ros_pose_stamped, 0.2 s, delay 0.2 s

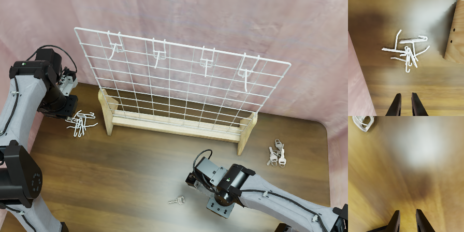R 126 -149 52, -3 -3 -100, 88 -48 -2, 24. L 374 323 128, -1 1 -100, -17 -98 0, 16. Camera 16 2 947, 40 -1 -92, -1 -100 1
right_pose: {position: {x: 0.1256, y: -0.1485, z: 0.0515}, orientation: {x: 0.859, y: 0.512, z: -0.021, w: 0.003}}
right_gripper: {position: 0.0236}
left_pose: {position: {x: 0.3737, y: 0.3233, z: 0.1279}, orientation: {x: -0.996, y: 0.087, z: 0.004, w: 0.002}}
left_gripper: {position: 0.0162}

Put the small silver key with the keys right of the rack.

right_pose: {position: {x: 0.1274, y: -0.0307, z: 0.0570}, orientation: {x: 0.677, y: 0.736, z: -0.005, w: 0.004}}
right_gripper: {position: 0.0249}
left_pose: {position: {x: 0.3737, y: 0.3233, z: 0.1280}, orientation: {x: -0.996, y: 0.087, z: 0.004, w: 0.002}}
left_gripper: {position: 0.0168}
